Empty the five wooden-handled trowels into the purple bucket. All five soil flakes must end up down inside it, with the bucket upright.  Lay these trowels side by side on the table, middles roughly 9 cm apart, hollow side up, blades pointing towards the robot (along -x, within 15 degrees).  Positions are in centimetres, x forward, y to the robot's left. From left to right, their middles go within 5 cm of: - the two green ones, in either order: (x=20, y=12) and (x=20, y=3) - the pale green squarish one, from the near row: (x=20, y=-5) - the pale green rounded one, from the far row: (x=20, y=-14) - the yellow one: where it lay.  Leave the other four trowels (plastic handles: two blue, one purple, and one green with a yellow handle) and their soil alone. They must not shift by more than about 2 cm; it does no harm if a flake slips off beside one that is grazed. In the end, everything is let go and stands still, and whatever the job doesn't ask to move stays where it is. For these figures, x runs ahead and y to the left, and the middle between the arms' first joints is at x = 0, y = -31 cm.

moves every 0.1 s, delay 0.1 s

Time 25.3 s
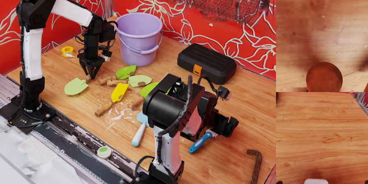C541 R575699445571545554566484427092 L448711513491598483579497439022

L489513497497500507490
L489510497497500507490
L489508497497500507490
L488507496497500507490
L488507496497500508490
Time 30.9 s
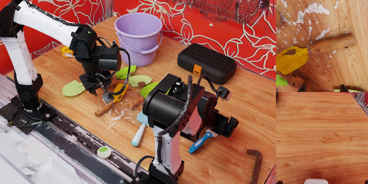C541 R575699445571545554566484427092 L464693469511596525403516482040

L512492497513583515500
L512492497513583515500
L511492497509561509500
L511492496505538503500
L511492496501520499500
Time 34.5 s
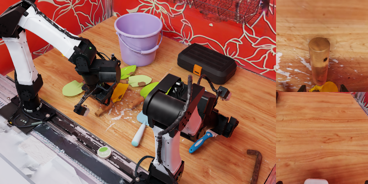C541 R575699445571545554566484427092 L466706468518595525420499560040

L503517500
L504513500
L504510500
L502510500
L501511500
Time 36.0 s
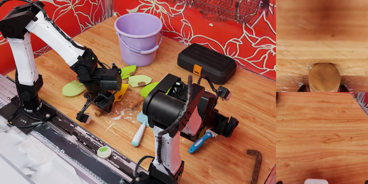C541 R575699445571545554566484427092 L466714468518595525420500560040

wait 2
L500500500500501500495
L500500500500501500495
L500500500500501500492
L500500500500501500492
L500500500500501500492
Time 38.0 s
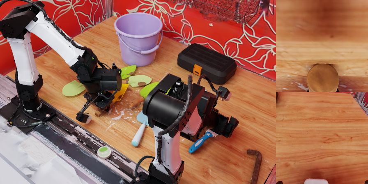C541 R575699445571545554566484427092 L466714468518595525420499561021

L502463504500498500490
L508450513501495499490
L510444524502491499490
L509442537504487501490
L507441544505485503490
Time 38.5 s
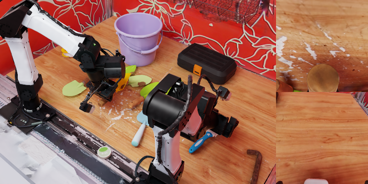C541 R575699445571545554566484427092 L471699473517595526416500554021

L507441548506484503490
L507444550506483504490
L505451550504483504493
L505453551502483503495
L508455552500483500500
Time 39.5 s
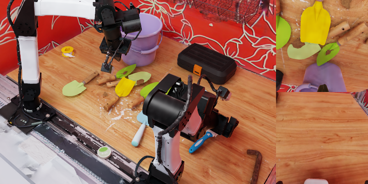C541 R575699445571545554566484427092 L481674497512593534404502529000

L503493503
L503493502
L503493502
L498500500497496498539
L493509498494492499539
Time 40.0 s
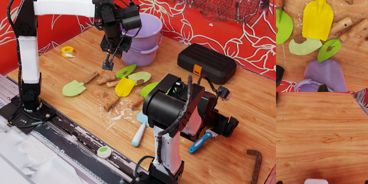C541 R575699445571545554566484427092 L481673497513593534404503528018

L485520496490487500521
L479530493486482501500
L477532490484479501500
L478528489483478499500
L481525488484478498500
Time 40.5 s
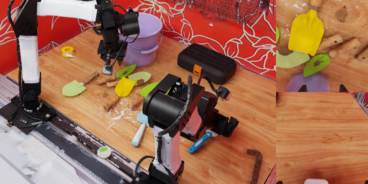C541 R575699445571545554566484427092 L474684497503597523400501509039

L483522488485480497500
L487518488487483497500
L490514488489486497500
L492510489491488497500
L493508490492490498500
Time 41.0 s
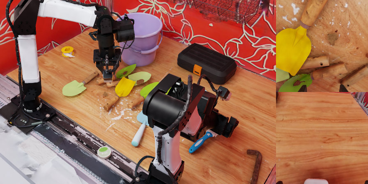C541 R575699445571545554566484427092 L469692495499600510401500489039

L493507491493491498500
L493507491494492499500
L493507491494493499500
L493506492494493499500
L493505493495494499500
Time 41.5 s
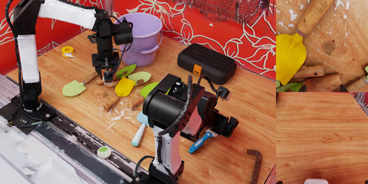C541 R575699445571545554566484427092 L467696493499600504402500481039

L494503494496495499500
L496501494497497499500
L497499495497497498500
L496499495497498499500
L496499495497498499500
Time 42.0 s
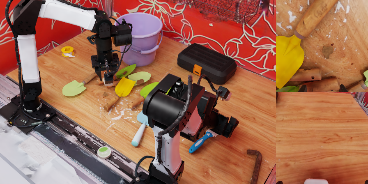C541 R575699445571545554566484427092 L467697493499600503402500479039

L496499495497498499500
L496499496
L498499497
hold
hold
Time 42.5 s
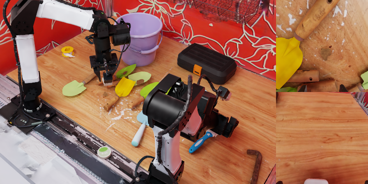C541 R575699445571545554566484427092 L466696491500600500403500477039

hold
hold
L498509500501501501500
L498518499
L498528498500502501500
L501531499501503500500
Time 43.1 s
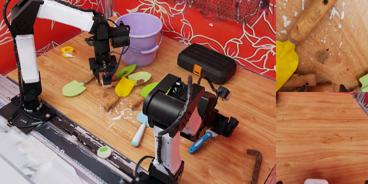C541 R575699445571545554566484427092 L464700491498600499403498477039

L505530499501503500500
L507522500501503500500
L507520501
L505518500
L503519500
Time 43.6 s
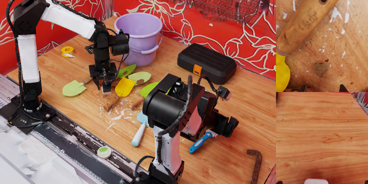C541 R575699445571545554566484427092 L464707491499600500403499477039

L503519499501503501500
L503517500501503501500
L503516499501503501500
L502515500501503501500
L502516499501503501500
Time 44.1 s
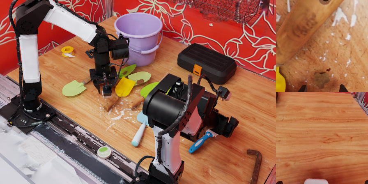C541 R575699445571545554566484427092 L465712491500600500403500477039

L501513499500503501500
L501510499500503502500
L502508500500503502500
L501507499500503502500
L501506499500503501500
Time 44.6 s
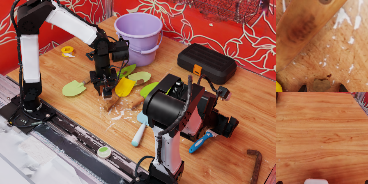C541 R575699445571545554566484427092 L465714491500600500403499477039

L502505499501503501500
L501505499
L500504500
hold
hold
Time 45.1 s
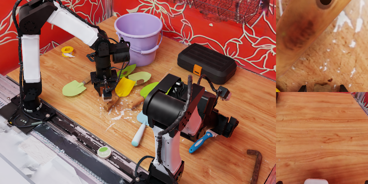C541 R575699445571545554566484427092 L465715490499600500402499479039

hold
L500501501500500501495
L500501501500500501495
L499501501500500501495
L499501501500500501495
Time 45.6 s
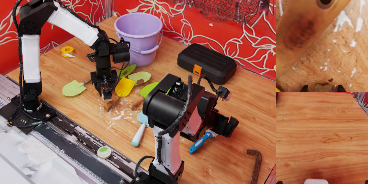C541 R575699445571545554566484427092 L465715490499600500402499480034

L499501501500500501495
L499501500500500501495
L499501500500500500495
L499501500501499500495
L499501500501499500495
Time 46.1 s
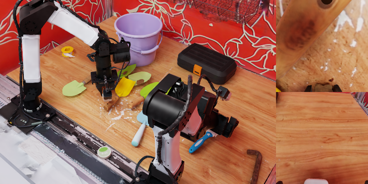C541 R575699445571545554566484427092 L465715490499600500402499480025

L499501500500499500495
L499501501501500500495
L500501501501500500495
L500501501501499500495
L500501501500499500495
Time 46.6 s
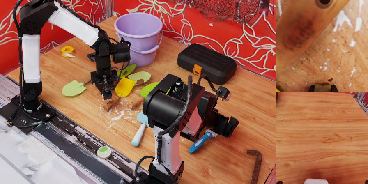C541 R575699445571545554566484427092 L465715490498600500402498480019

L500501501500500500495
L500501500500500500509
hold
hold
hold
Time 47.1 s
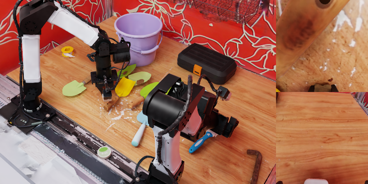C541 R575699445571545554566484427092 L465715490499600500402498480019

L500495501
L500488501
L502476501
L504463502501501500500
L517460507503507499500
L526462512505512499500
L522471511504512500500
L521484511504513503500
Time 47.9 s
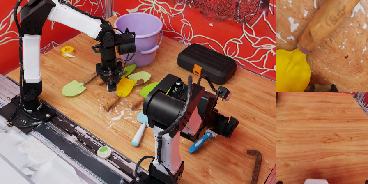C541 R575699445571545554566484427092 L474704494502600504401503486019

L517492509504514504500
L520493510504514503500
L515491507503511501500
L512494506503509501500
L509496505502507501500
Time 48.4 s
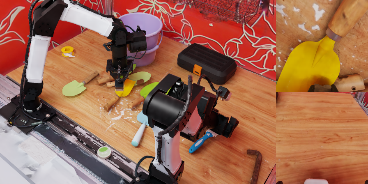C541 R575699445571545554566484427092 L481705498500600508400500499019

L509499504502507501500
L508499503502506500500
L509497503502505499500
L511495504502505498500
L513495504502504497500
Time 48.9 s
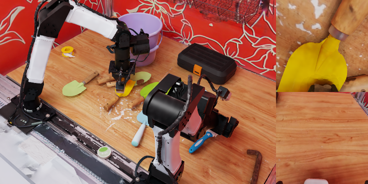C541 R575699445571545554566484427092 L483709499497600509400496505019

L513496504502504497500
L511494503502504497500
L509492502501503497500
L508491502501502498500
L507490502501502498500
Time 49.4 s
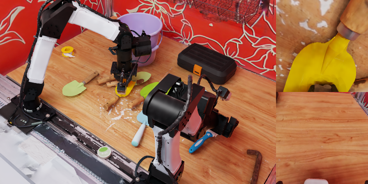C541 R575699445571545554566484427092 L484710499498599510400497507019

L506491502
L504490501
L503491500
L501493500
L499495499
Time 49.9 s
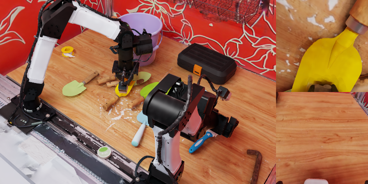C541 R575699445571545554566484427092 L486709500500599511400499509019

L498496499
L499496499
L500496500
L501497500
L501497500
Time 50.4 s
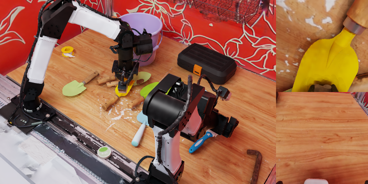C541 R575699445571545554566484427092 L486709500498599510400497509019

L501497500
L501497500
L501498500
hold
hold
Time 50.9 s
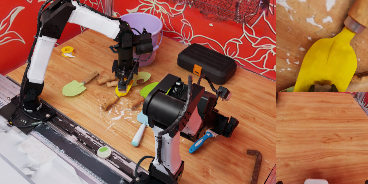C541 R575699445571545554566484427092 L486708500499599511400498509019

hold
hold
L500494500500500500521
L500488500500499499521
L498476497501501500512
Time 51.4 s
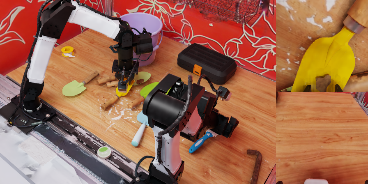C541 R575699445571545554566484427092 L486707500499599511400498509039

L495467493502503500500
L487469482505509502500
L478475473507513504500
L479488478506511506500
L475498478507513507500
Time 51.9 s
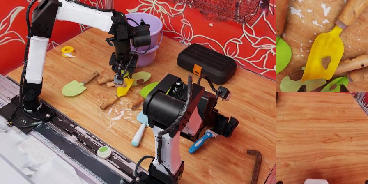C541 R575699445571545554566484427092 L484694491504599516402501521040

L474504479508514507500
L477506485507511507500
L483501484507512504500
L486501487507511503500
L483504487507511504500
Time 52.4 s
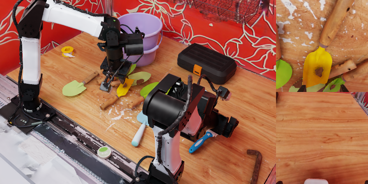C541 R575699445571545554566484427092 L477693483503597524407494536040

L488504491505508503500
L490504494504507502500
L490505495504506502500
L490505495504506502500
L493504494504506502500
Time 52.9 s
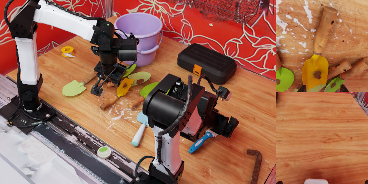C541 R575699445571545554566484427092 L473692479505596528411491545040

L494504495504506502500
L494505496504505502500
L492505496504505502500
L493506498503504502500
L495506501502502502500
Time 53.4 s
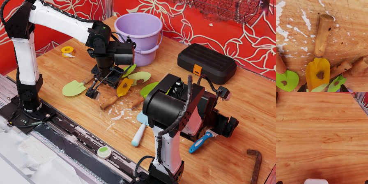C541 R575699445571545554566484427092 L472691475507595531415490551040

L497506502
L497506503
L497506503
L497506503
L498506502
L499505501
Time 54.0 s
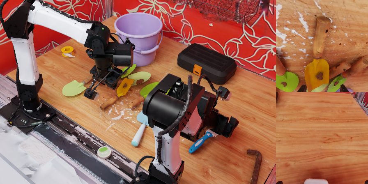C541 R575699445571545554566484427092 L471692476506595532415488552040

L501503500
L501502500
hold
hold
hold
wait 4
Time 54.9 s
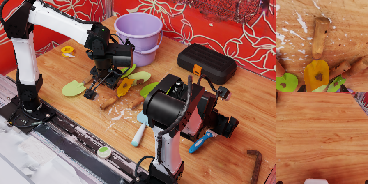C541 R575699445571545554566484427092 L471693476506595532415488552040

hold
hold
hold
L502510499500501497517
L504520499499501495517
L505531499499501493509
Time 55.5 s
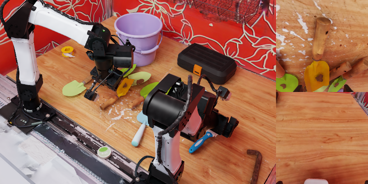C541 R575699445571545554566484427092 L471696476506595532415488552056

L508532498498501491500
L512528497498501490500
L514517497498501491500
L513513497498501493500
L510514497499501495500
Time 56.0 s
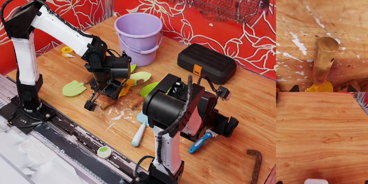C541 R575699445571545554566484427092 L472706476513594531415494552057

L504517498
L502516498
L503512498
L503510498
L502510498
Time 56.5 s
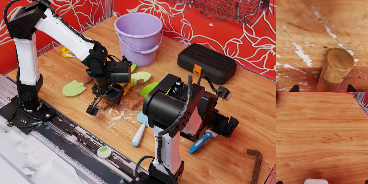C541 R575699445571545554566484427092 L473711476514594531415495553057

L501511498
L501510498
L500507498
L500504498
L500502498
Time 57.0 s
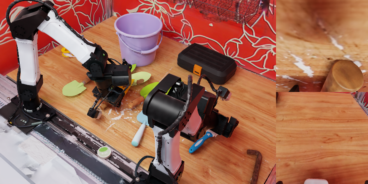C541 R575699445571545554566484427092 L473714476515594531415496553057

L500502498
L499502499
L499502499
L499502499
hold
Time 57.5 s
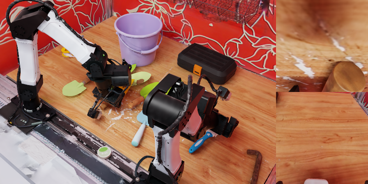C541 R575699445571545554566484427092 L473714476515594531415496553057

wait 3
L499500499499500500495
L499500500499500500495
L499500500500500500495
L498500500500500501495
L498500500500499501495
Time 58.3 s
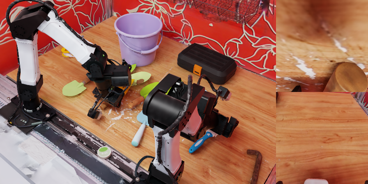C541 R575699445571545554566484427092 L473714476516594531415497553049

L498500500500499501495
L498500500500499501495
L498500500500500501495
L499500500500500501495
L499500500500500501495
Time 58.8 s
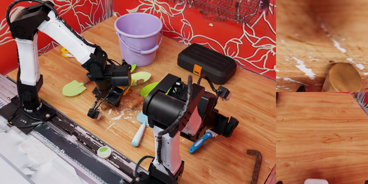C541 R575699445571545554566484427092 L473714476515594531415496553040

L499500500500499500495
L500500500500500500495
L500500500500500500495
L500500500500500500495
L500500500500500500495
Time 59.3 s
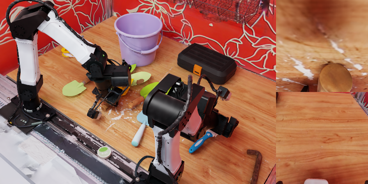C541 R575699445571545554566484427092 L473714476515594531415496553032

L501500500500500500495
L501500500500500499495
L501500500500500499495
L501499500500500499495
L501499500500500499495
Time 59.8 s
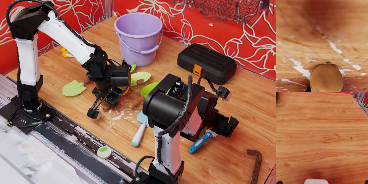C541 R575699445571545554566484427092 L473714476514594531415495553023

L501500500500500499495
L501500500500500499495
L501500500500500499495
L501500500500500499495
L501500500500500499507
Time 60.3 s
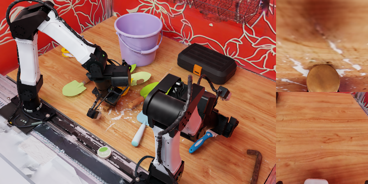C541 R575699445571545554566484427092 L473714476514594531415495553021

hold
hold
hold
L501494500500500500490
L501488500
L501475501500499500490
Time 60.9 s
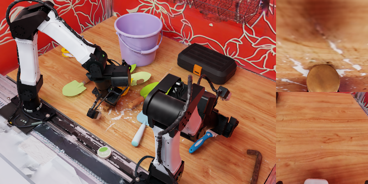C541 R575699445571545554566484427092 L473714476515594531415495553021

L502463503
L506447509500495498490
L508438515500492497490
L506432525500488498490
L503430532500485499490
